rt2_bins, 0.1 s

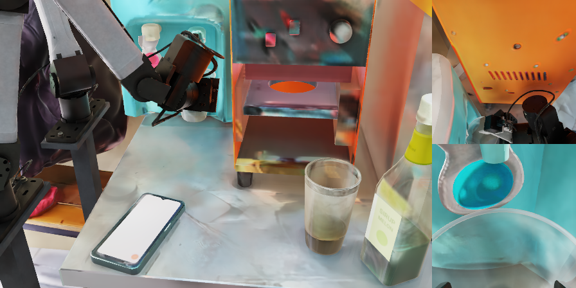R 270 177 92, 4 93 -37, 100 -6 -4, 75. L 192 112 418, 86 -2 -50, -3 -100 -1, 92. Camera 437 -721 499, -12 85 -51, 99 12 -2

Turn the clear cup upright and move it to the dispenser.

0 129 128 128 128 128 127 53 128 128 128 128 128 128 0
